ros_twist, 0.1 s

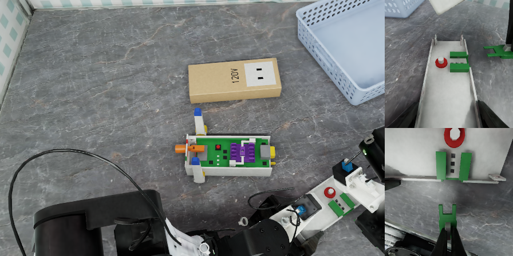R 149 -244 57, -4 -2 -100, 61 -79 -1, 5. L 176 -129 15, 50 -72 -48, -82 -58 1, 72. Camera -1 5 713, 47 11 -88, 6 -99 -9

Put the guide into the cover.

right_twist: {linear: {x: -0.007, y: -0.001, z: -0.018}, angular: {x: -0.02, y: -0.02, z: -0.06}}
right_gripper: {position: 0.000}
left_twist: {linear: {x: 0.000, y: 0.000, z: 0.000}, angular: {x: 0.00, y: 0.00, z: 0.00}}
left_gripper: {position: 0.063}
